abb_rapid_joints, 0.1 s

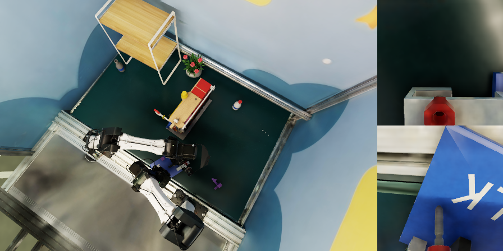R joints 83 86 51 -66 17 -93, 75 -118 58, 28 -23 -93, 8 97 -21, 14. L joints -63 131 103 -49 13 49, 181 -151 23, -12 -31 -94, -91 42 -2, 24. Camera 183 -180 1007, 18 11 -98, 53 -84 1
T_ROB_R: MoveAbsJ [83.4,86.1,50.9,-65.6,17.2,-92.6], vmax, fine, tool0;
T_ROB_R: g_MoveTo 14.0;
T_ROB_L: MoveAbsJ [-63.0,130.9,103.2,-49.0,13.3,49.1], vmax, fine, tool0;
T_ROB_L: g_MoveTo 24.1;

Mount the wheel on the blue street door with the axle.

T_ROB_R: MoveAbsJ [83.3,87.0,50.8,-64.5,17.2,-92.7], vmax, fine, tool0;
T_ROB_R: g_MoveTo 0.0;
T_ROB_L: MoveAbsJ [-63.1,131.2,103.7,-49.5,13.3,48.9], vmax, fine, tool0;
T_ROB_L: g_MoveTo 0.0;
